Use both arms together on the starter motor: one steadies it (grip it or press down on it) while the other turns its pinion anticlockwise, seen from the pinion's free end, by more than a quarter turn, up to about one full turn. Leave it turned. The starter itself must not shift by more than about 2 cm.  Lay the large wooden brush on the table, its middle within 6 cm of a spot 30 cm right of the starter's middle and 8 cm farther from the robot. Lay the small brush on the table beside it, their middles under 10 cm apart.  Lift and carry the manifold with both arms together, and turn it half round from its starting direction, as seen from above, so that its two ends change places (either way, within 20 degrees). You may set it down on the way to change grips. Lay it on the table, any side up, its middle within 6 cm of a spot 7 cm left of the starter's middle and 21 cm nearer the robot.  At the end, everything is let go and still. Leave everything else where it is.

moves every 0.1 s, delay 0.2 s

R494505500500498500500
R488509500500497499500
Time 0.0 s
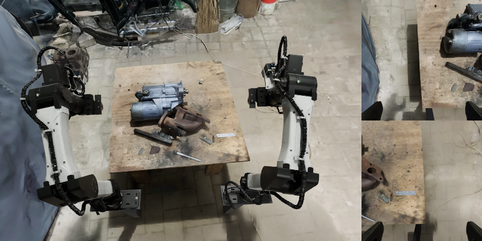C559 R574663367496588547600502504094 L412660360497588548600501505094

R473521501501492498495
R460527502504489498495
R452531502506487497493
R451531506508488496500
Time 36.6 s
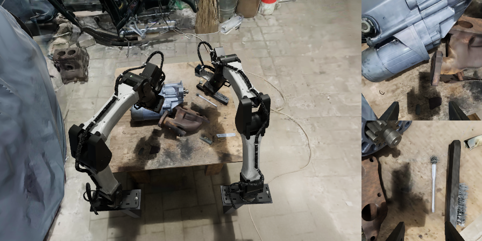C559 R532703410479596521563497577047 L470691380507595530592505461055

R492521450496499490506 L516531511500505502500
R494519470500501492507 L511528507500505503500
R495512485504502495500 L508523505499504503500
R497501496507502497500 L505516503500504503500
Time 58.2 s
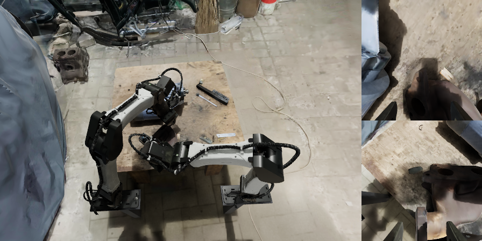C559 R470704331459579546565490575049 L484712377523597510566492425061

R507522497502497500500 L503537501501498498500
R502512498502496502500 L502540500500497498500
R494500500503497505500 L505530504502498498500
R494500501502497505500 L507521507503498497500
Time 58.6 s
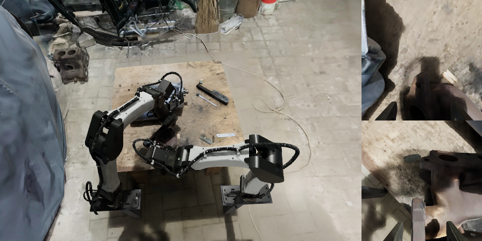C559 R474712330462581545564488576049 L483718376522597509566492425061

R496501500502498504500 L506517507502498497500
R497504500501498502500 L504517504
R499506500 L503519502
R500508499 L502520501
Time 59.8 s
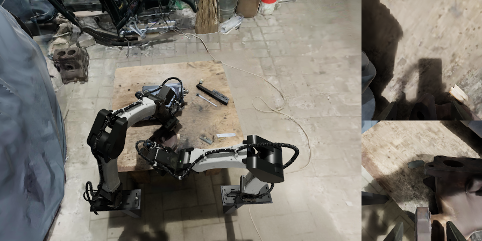C559 R472714331455577546564491576049 L485726378526596513566493425061

R504507498500498497500 L496511496498499502500
R504507498500498497500 L495509496497499503500
R504507498500498497500 L495506497498499503500
R504507498500498497500 L494506496498499503500
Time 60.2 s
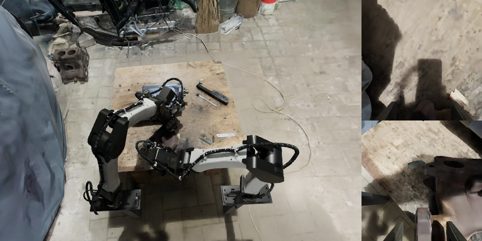C559 R472714331455576547564491576049 L486727378527595514566492425061

R504507498500498497500 L494505496498500503500
R504507498499499497500 L494505496498500503500
R504506499499499497500 L493505497498500503500
R503505499 L493505497498500503500
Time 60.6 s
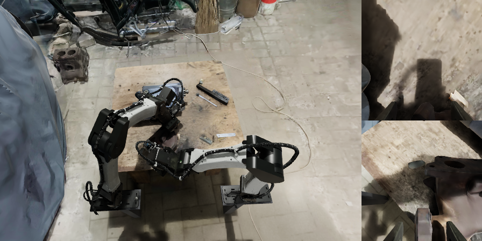C559 R472714331455576546563491577049 L487728378528595514567491426061

R503505499 L493505497498500503500
R503505499 L493505497498500503500
R503505499 L493505497498500503500
R503505499 L494504496498500503500
R503504499 L495504496498500503500
R503504499 L495504496498500503500
R503503499 L494504496498500503500
R503503499 L494504496498500503500
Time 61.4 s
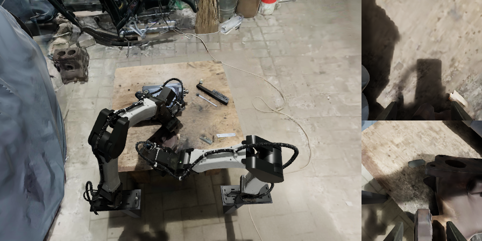C559 R472715331455576546563490577049 L487728378528595514567491426061

R503503499 L494504496498500503500
R503503499 L492504496498500503500
R503503499 L490504496498500503500
R503503499499500498460 L491504496498500503460
R503503499499500498460 L491504496498500503460
R502502499499500499469 L488505496498500504460
R503501501500500499483 L487508489497503506468
R503501501500500499483 L487508489497504506469
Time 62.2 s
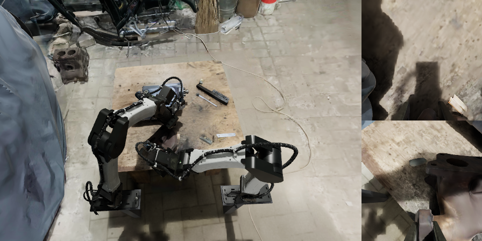C559 R472715330455577546563490577017 L487727380530594516568490428032

R503501501500500499483 L487508489496504506470
R503501501 L487508489496504506470
R503501501 L488508488496504506490
R503501500 L488508488496504506490
R503501500 L487508489496504506490
R502501500 L487508489496504506490
R503501500 L488508489496504506490
R502501499 L488508489496504506490
R502501499 L488508489496504506490
R502501499 L488508489496504506490
R503501500 L487508489496504506490
R503501500 L487508489496504506490
R503501500 L487508489496504506490
R502501499 L488508488496504506490
R502501499 L488508489496504506490
R495487502501500504490 L498492500502502500490
R488473505503501509490 L508476511507500495490
R486459505503501512490 L509464514509500494490
R483445506504501514490 L511451516511500492490
R482432507505501516490 L511439516512500491490
R481418507506501518490 L512426517513501491490
R480419509507502519490 L513427518514501491490
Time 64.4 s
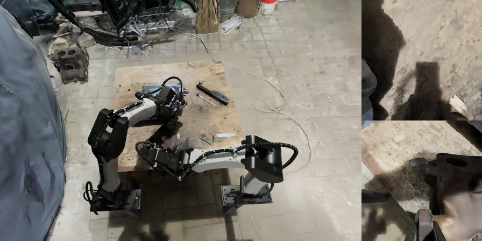C559 R472715330456578545563491577017 L487727380530594516569491428031

R479419512509503521490 L515429519515502489490
R476418516511505524490 L515433520516503489490
R475418517511505525490 L516433522517503488490
R475417518511506525490 L516433523517503488490
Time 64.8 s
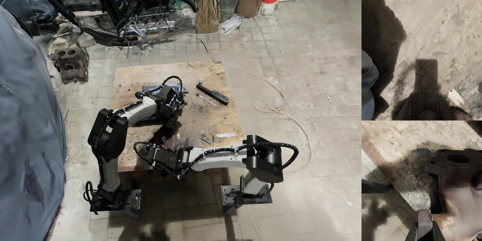C559 R474716328459582540560491580016 L486725379527595514570490430030

R475417518511506525490 L516433523517503488490
R475417517511506525490 L516433523517503488490
R474418518511506525490 L517433523518503488490
R474417518512506526490 L517433523518503488490
R474417518511506526490 L516434522517503488490
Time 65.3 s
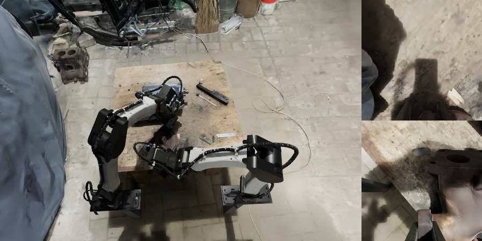C559 R474716328460583539559491580016 L486725378527595513571490430030

R473417518511507527490 L516435522517503488490
R473417519511507527490 L516435522517503488490
R472417518511507527490 L516435522517503488490
R500500500500500500490 L500500500500500500490
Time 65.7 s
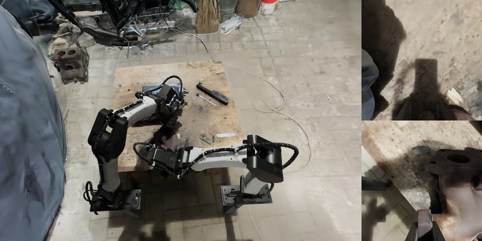C559 R474716327460583539558490581015 L486725378527596513571490430030

hold
R499498501 L501498501
R499497501 L501497501
R499497501 L501497501
R494483503503502507490 L504486504504501497490
R489470505505503512490 L508476506507501495490
R485459507507505517490 L510469508509502494490
R482450509508506521490 L512461510511502492490
R479443510509507523490 L512457511513502491490
R477436512510507525490 L514452512514502490490
R475433512511508526490 L514450512514503490490
R475433512511508526490 L513450513514502490490
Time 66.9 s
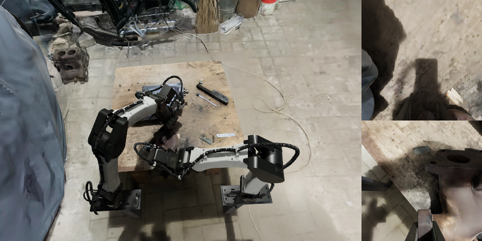C559 R474716327459583539558490581015 L486725378526596513571490430030

R474430513511508528490 L514447514515502489490
R474430514511508528490 L513447514515502489490
R474430514511508527490 L513447515515502489490
R474430514511508527490 L514448514515502489490
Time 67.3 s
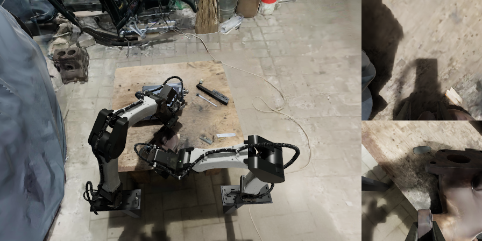C559 R474716327459582539558490581015 L487725378526596513570490430030

R474430515511508527490 L514447514515502489490
R474430515511508527490 L514448514515502489490
R474430514511508527490 L513447515515502489490
R474430514511508527490 L513447515515502489490
R474430515511508527490 L513448515515502489490
R474430515511508527490 L513447514515502489490
R474430515511508527490 L514447514515502489490
R474430514511508527490 L514448515515502489490
R474430515511508527490 L513448515515502489490
R474431515511508527490 L513447515515502489490
R474431516512507526490 L514447516515502488490
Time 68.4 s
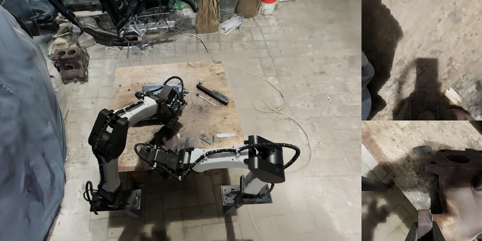C559 R474716327459582539558491581015 L487725377526596513570491429030

R474431516512507526490 L514447516515502488490
R474431516512507526490 L514447516515502488490
R474431516512507526490 L514447516515502488490
R474431516512507526490 L514447516515502488490
R475432516511507526490 L513448516515502488490
R475434517511507526490 L512451516514501489490
R475437517510507524490 L512457517512501490490
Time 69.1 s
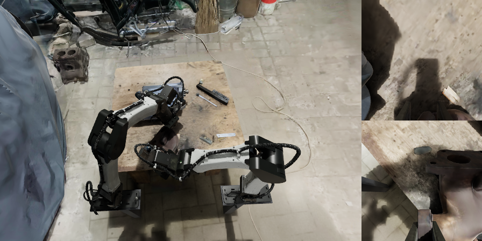C559 R474715326458582540559490580015 L487723377526596514569491429030

R475441518509507523490 L511463517511501491490
R475442518508507522490 L511464517510501492490
R475439518508507522490 L510461517510501492490
R475437518508507522490 L510459517510501492490
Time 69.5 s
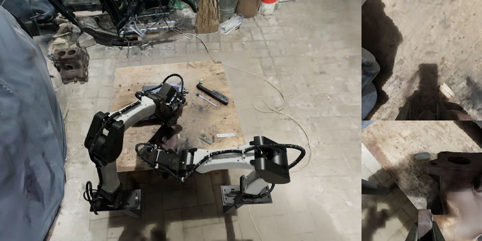C559 R474712326456580542559491580015 L488719377528595516569492428030

R476436518508506521490 L510458518510501491490
R476435518508506521490 L510458518510500491490
R476435519509506521490 L510457519510500491490
R476433519509505521490 L510456519511500491490
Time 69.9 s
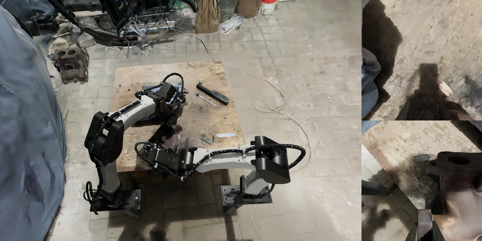C559 R474710326456580542560491580015 L488718377528595515568492427030

R476432519509505521490 L509455520511499491490
R477431519509505521490 L509454520511499491490
R477433519509505521490 L509456520511499491490
R477433519510504522490 L508455521511498492490
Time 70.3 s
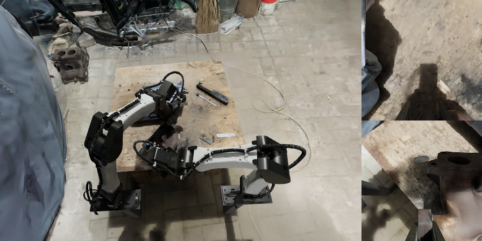C559 R474707326457580542561491579015 L488716377528595515567491427030

R476431519510504522490 L507454521511498491490
R476433519510504521490 L507456521511498491490
R476431519509504521490 L507454521511498491490
R477434519509504521490 L508457521511498491490
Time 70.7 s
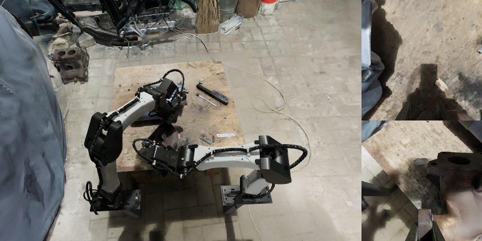C559 R473704327457580542561492579015 L488713377528595514567491426030

R477437518509504521490 L507460520511498491490
R477440518510504521490 L507463520511498491490
R477441517510504521490 L507465520511498491490
R477441517509504521490 L508465520511498491490
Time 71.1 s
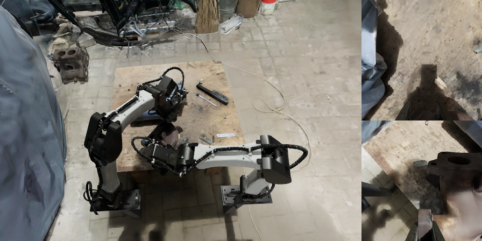C559 R473702327457580542561491579015 L488711377529595514567491426030

R477441517509504521490 L508465520511498491490
R477441518509504521490 L507465520511498491490
R477441518510504521490 L507465520511498491490
R477440513510497522490 L495465519511490491490
R478438508510490522490 L483466518511483491490
R480438506510482522490 L471469518511476491490
R481441504510477523490 L464475518510472492490
R483446507511475523490 L464481519510470493490
R483449511512476523490 L464484521511470494490
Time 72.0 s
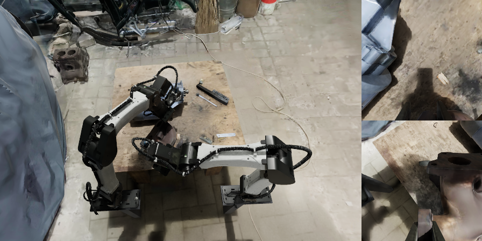C559 R474700325452580536550491586015 L482708377528594518576490435030

R482450514512476522490 L463484521512471495490
R481449515512475523490 L461484519511471496490
R481448517512474523490 L459483518511470497490
R481449517512473523490 L457484516511469498490
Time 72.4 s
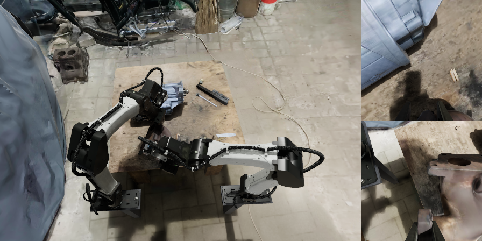C559 R477700323445580522526491596015 L472709375525594524589488457030

R481450519512472523490 L457484514511469498490
R483451519511471522490 L457485511510468499490
R483453521510471522490 L458486510510468499490
R483455523509470521490 L458487509509467499490
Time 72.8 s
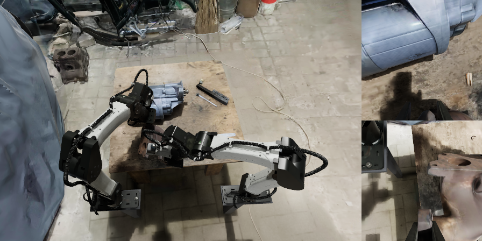C559 R479700325441580508501491600015 L460709374518593531597488481030

R482456524508470519490 L456488507508467499490
R480459526507469518490 L454488505508466500490
R480463526506468517490 L454490502507466501490
R481466524505468517490 L456492499507465502490
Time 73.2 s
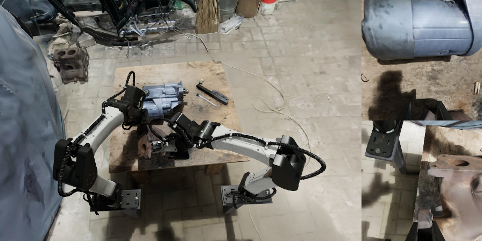C559 R481700329440580494477489597015 L452708372511593535599486506030

R483469523504468517490 L459494496505466502490
R483472522502468517490 L460496493505465503490
R483474522501468516490 L461497490504465503490
R483476521499468516490 L462499486503464503490
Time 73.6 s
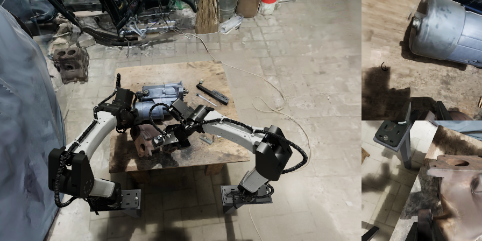C559 R482699336445581481453488587015 L442707370503592539594484530030

R483477519497468517490 L464500483502465503490
R483477517495469517490 L467501481501465503490
R480478513493473518490 L470502484500470503490
R478479509491478518490 L471503487500474503490
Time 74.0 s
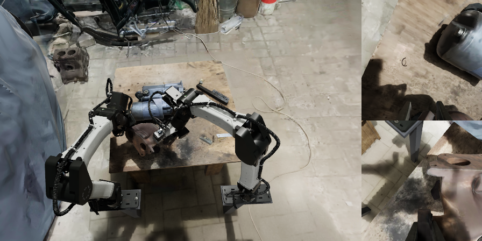C559 R481699344456584470430489571015 L434708367492592539582483555029

R474481504490485518490 L471506494500481503490
R469483501490491518490 L471508501501487504490
R470487497489495519490 L476512504502491504490
R473491495488497518490 L480517507502494504490
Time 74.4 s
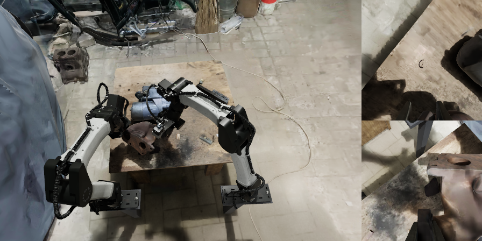C559 R478701351463585463418488556015 L427709364485592535570485570029

R477495494488498518490 L486522507502495504490
R479498494487499518490 L488524508502495504490
R480500494487499518490 L490527509502496505490
R480503493487499518490 L491529508501496505490
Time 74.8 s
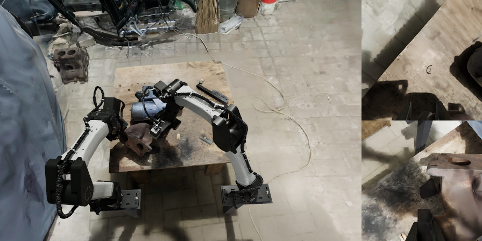C559 R475705352464586463416488553015 L424714363484592535567484572029

R483507491485500516490 L490530500498496505490
R485508489484500514490 L490527493495496506490
R486506488483500513490 L490523490494496506490
R487505487483501512490 L490521486493497506490
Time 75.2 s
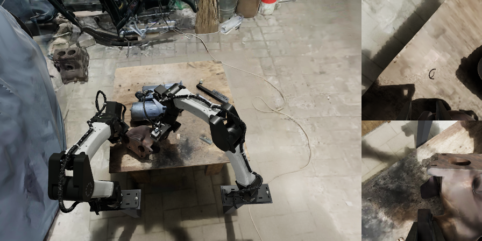C559 R475712352465586463416489553015 L424721364485593535567484573028

R489506486483501511490 L490519485492497506490
R490506487483502511490 L490518484492497506490
R491508486483502510490 L490519482491497506490
R491510486482502509490 L490521480490498506490
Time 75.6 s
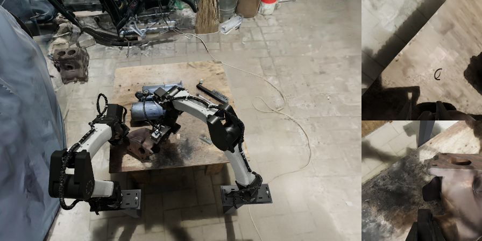C559 R475715352467586461415490552015 L423724362485593533566485573028

R492513485482502508490 L490523478489498506490
R493516485482502508490 L490525476488498506490
R494519484481502507490 L490526474487498506490
R494518484481502507490 L490526474487498506490
R494518484481502507490 L490526474487498506490
R494518484481502507490 L490526474487498506490
R494518484481502507490 L490526474487498506490
R494519484481502507490 L490525474488498506490
R494518484482502506490 L490525475488497506490
R494518484482502506490 L490525474488497506490
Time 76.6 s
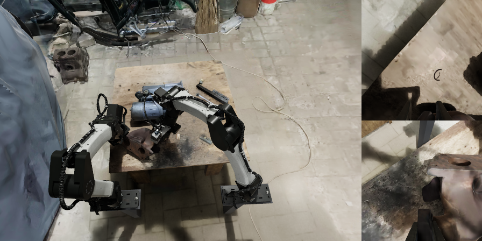C559 R475715352466585461415490552015 L423724363484593533566485573028

R494518484482502506490 L490525474487497505490
R494518484482502506490 L490525474487497505490
R496510491490501504537 L494514485493499503540
R499502498498501502537 L497504496498500501540
R500502497497501501528 L497504496498500501532
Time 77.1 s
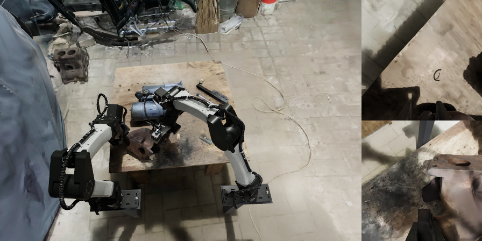C559 R475715352465585461415489552019 L423724363484593534567485573032

R506502491494500498500 L497503497
R508499487490500498500 L498497497
R509495485488500497500 L499491497
R509478484488500498500 L499474497497498501500
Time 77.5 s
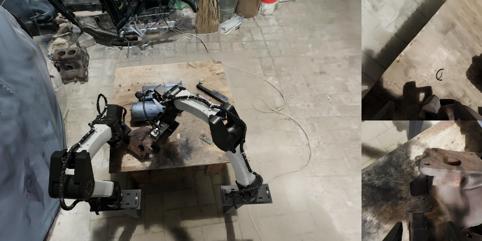C559 R472714356461586468417481552050 L423725362484593533568486572067

R510463482488500498500 L499458498497498501500
R521460481485503497500 L500448496497498501500
R530462482482505497500 L502447489495498501500
R536475482476511497500 L505456481492503502500
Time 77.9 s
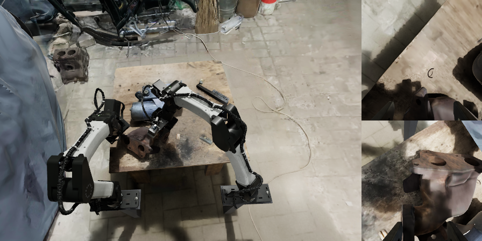C559 R470705358458586472417476551050 L423714365484592536568483572067

R537487484471517498500 L508463477491507503500
R533496483467520500500 L513472475490515504500
R530502480465521502500 L515475476490521504500
R526503481464521504500 L517478477491525504495
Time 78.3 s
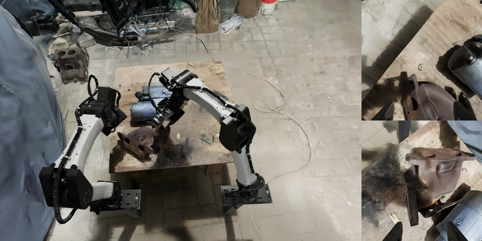C559 R478694362453585476425476561050 L425696364485591538571483568067

R522501485466522506500 L520479478492527504495
R518498490468522509500 L524479479492528504495
R516497492469522510500 L526479481493529503500
R515497494470522511500 L527480485493529503500
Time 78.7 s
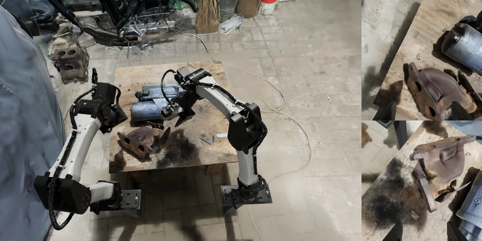C559 R488694364446580472442489580050 L430686360490592538586488550062

R514497496470522511500 L528483487493528503500
R513497497470523511500 L531486492492528504500
R512497499470523512500 L533490497491528504500
R512498500471523512500 L534497503491528504494
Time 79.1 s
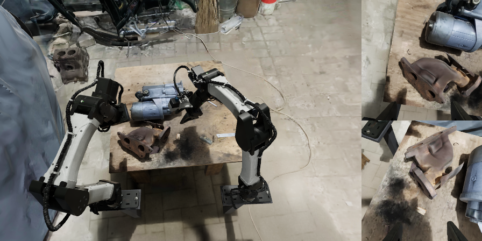C559 R495693368436573476463498593050 L437676357498591541597491524061

R511499502471522513500 L534501506491528504494
R510500503471522513500 L534505510492529504495
R509500504472522514500 L535507515492529504500
R510500507471520514500 L534512518493529504500
